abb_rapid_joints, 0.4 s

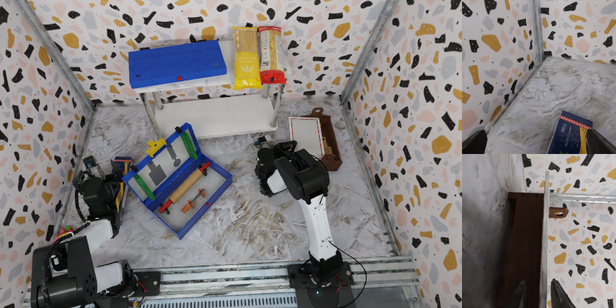R joints 22 133 54 72 71 -84, 461 -286 61, 66 -75 -4, 4 -2 100, 25. L joints 11 74 17 45 -13 2, 349 412 143, 89 41 -21, 40 -91 -7, 95. Camera -121 -12 949, 53 -3 -85, -5 -100 0
T_ROB_R: MoveAbsJ [22.1,133.2,53.7,71.6,70.8,-84.1], vmax, fine, tool0;
T_ROB_R: g_MoveTo 25.2;
T_ROB_L: MoveAbsJ [11.3,74.0,17.0,44.6,-13.2,2.1], vmax, fine, tool0;
T_ROB_L: g_MoveTo 95.0;

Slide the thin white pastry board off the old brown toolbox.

T_ROB_R: MoveAbsJ [20.9,133.8,55.3,72.1,69.4,-84.8], vmax, fine, tool0;
T_ROB_R: g_MoveTo 26.0;
